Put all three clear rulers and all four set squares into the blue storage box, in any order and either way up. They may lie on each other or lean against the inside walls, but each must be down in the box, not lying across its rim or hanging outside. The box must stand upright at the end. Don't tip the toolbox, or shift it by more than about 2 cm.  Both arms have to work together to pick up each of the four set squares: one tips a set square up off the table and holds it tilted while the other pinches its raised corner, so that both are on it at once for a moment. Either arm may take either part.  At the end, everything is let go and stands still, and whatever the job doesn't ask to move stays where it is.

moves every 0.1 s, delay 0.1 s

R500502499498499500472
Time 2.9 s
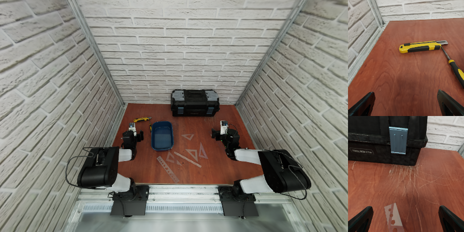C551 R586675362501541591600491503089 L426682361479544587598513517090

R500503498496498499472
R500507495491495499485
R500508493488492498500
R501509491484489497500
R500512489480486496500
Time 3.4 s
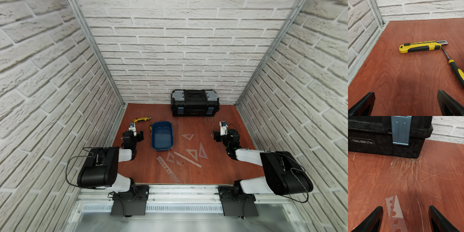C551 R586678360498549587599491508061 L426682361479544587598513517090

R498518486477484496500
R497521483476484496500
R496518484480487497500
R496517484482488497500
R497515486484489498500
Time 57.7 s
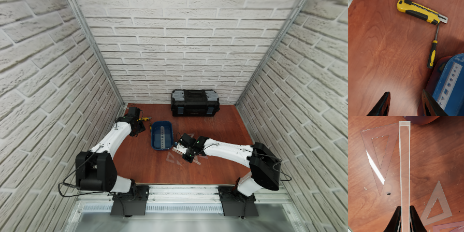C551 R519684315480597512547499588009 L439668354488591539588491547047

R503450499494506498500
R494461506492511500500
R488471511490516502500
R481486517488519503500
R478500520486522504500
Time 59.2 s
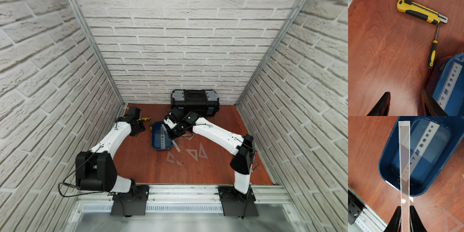C551 R493656337460591513579528554009 L439668354488591539588491547047

R470507528492519509500
R470509527491521509500
R472509525492519508500
R472514527492519508500
R470517528491520509500
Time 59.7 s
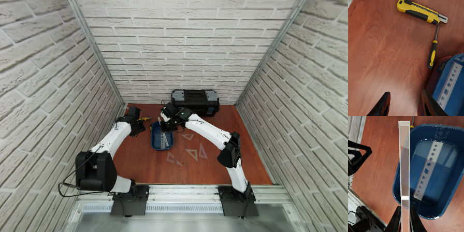C551 R481654347452586517584540535009 L439668354488591539588491547047

R476516523493516507500
R480519520494514506500
R484519517494513505500
R485516516496510504500
R489517513497508503500
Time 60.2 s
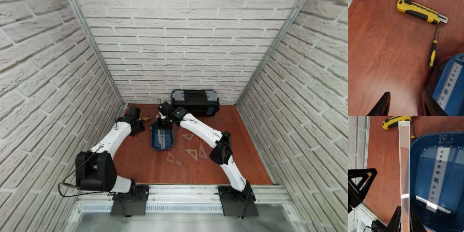C551 R474656353447583520585549519009 L439668354488591539588491547047

R494521509498505501500
R496524507498504500500
R498532506498503499500
R499536505498503499500
R499536505498503500500
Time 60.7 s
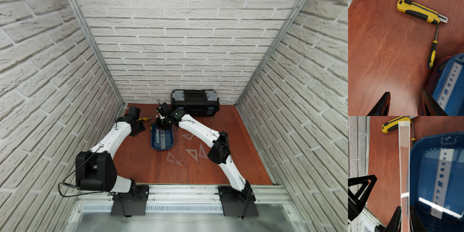C551 R472661355447582521585551515009 L439668354488591539588491547047

R498527505
R496516507501503503500
R496508507502502503500
R497506507502502503500
R499508506501502502500
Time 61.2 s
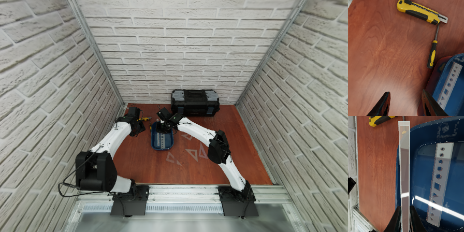C551 R472670355448583520586550514009 L439668354488591539588491547047

R500511504
R500510504
R500509504
R500508504
R500507504
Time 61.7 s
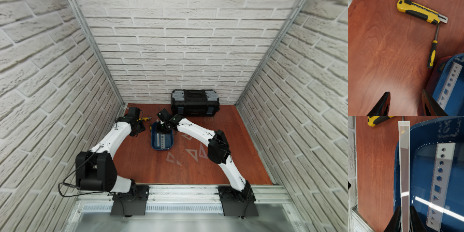C551 R472673355448583520585550514009 L439668354488591539588491547047

R501506503
R501504503
R501505503
R501504503
R501504503
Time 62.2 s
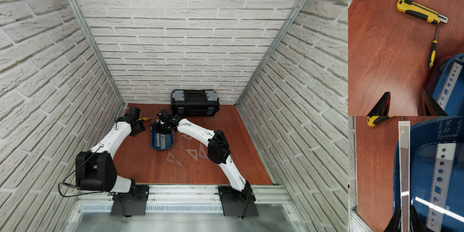C551 R471673355448583520585551514009 L439668354488591539588491547047

R502504503
R502504503
R502504503
R502504503
R501504503
R502502503
R501500503
R501499503
R501500502
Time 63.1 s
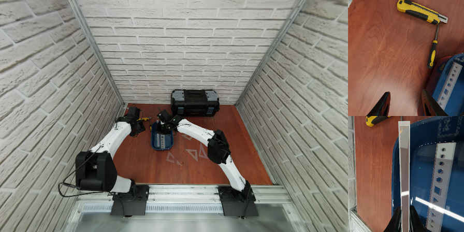C551 R471674355448583520585551514009 L439668354488591539588491547047

R501499502
R501499502
R501500502
R501500502
R501500502
R501499502
R501500502
R501500502
R501500502
R501500502
R501501502
R500503502
R500506502
R500509502
R500510502
R499511502
R499511502
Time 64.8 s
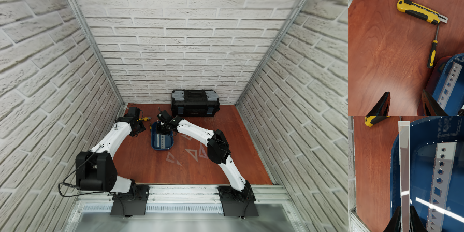C551 R471676355447582521585551513009 L439668354488591539588491547047

R500513502
R500515501
R500515501
R500514502
R500515502
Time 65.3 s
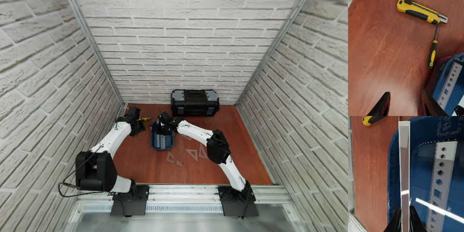C551 R471678355447582521585551514009 L439668354488591539588491547047

R500516502
R500516502
R500517501
R500518501
R500519501
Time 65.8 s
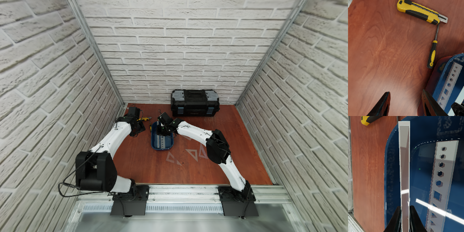C551 R471680355446582521584552514009 L439668354488591539588491547047

R500520501
R500521501
R501522501
R501523501
R501525501
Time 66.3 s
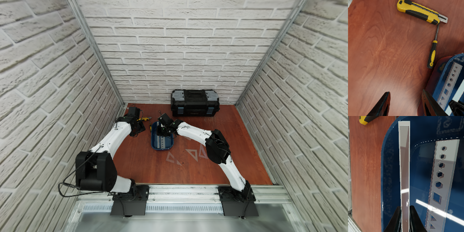C551 R471682355446581522584552514009 L439668354488591539588491547047

R501526501
R502527501
R501529501
R502530500498501497500
R502532500498501497500
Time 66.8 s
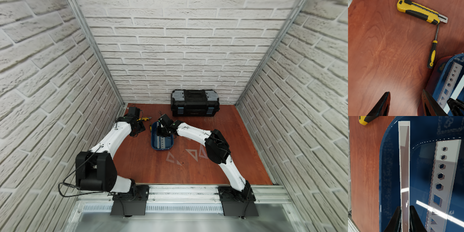C551 R471683356445580523584553514009 L439668354488591539588491547047

R502533500498500497500
R502531500498500497500
R502531499498500497500
R502531499498500497500
R502531500498500497500
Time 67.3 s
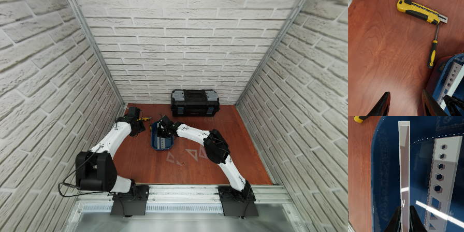C551 R471687356445580523584553514009 L439668354488591539588491547047

R502532500498500497500
R502532499498500497500
R503532499498500497500
R502532499498500497500
R502532499498500497500
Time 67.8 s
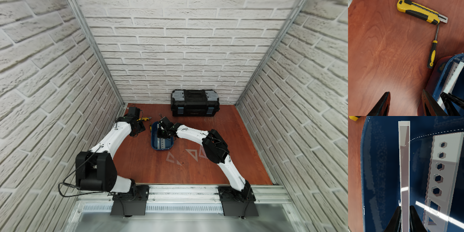C551 R471690356445580523584553514009 L439668354488591539588491547047

R502531499498500497500
R503531499498500497500
R503532499498500497500
R503531499498500497500
R503532499497500497500
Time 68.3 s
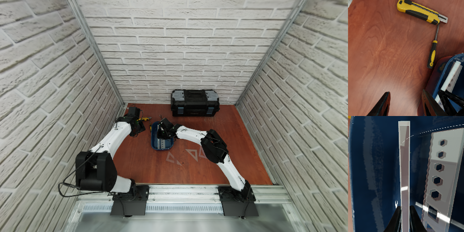C551 R470693356445580523583553515009 L439668354488591539588491547047

R504533499497500497500
R504535498497500496500
R505537498498501496500
R500500500500500500500
R500500500
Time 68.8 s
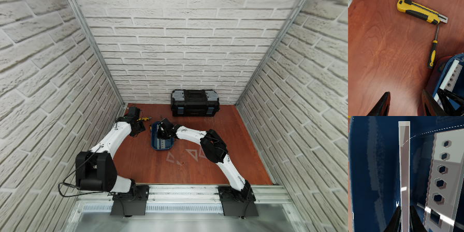C551 R469694356443579523582555515009 L439668354488591539588491547047

hold
hold
R501501500500500499517
R501501500500500499517
R501501500500500499512
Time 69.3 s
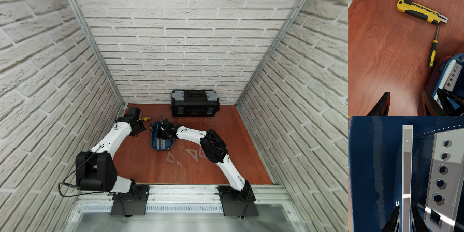C551 R469694356443579523582556515019 L439668354488591539588491547047

hold
hold
hold
R500499500
R500497500
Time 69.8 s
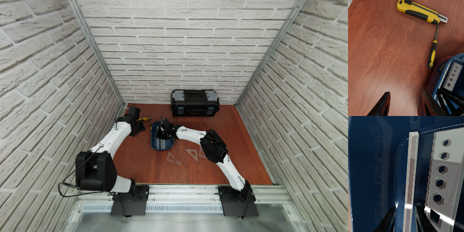C551 R470694356443579522582555515026 L439668354488591539588491547047

R499487501
R499476502500500499500
R499461502500500498500
R500451502500500497500
R503456500500500497500
